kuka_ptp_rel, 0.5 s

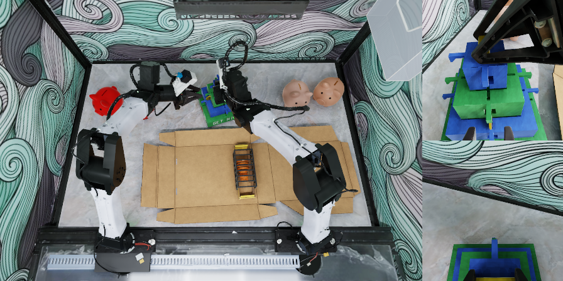R joints 31 120 91 -3 11 7, 531 -25 175, 82 27 -50, 31 -95 -1, 30. L joints -11 126 94 -9 53 36, 501 61 145, 27 -88 -39, -96 -29 -1, 21. Camera 39 10 893, 35 0 -94, 0 -100 0

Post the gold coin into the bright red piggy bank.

R: PTP_REL {A1 0.03, A2 -0.19, A3 -0.29, A4 0.81, A5 0.10, A6 -0.18}
R: GRIP(0.0)
L: PTP_REL {A1 -0.08, A2 -0.10, A3 -0.53, A4 0.69, A5 -0.23, A6 0.20}
L: GRIP(20.1)
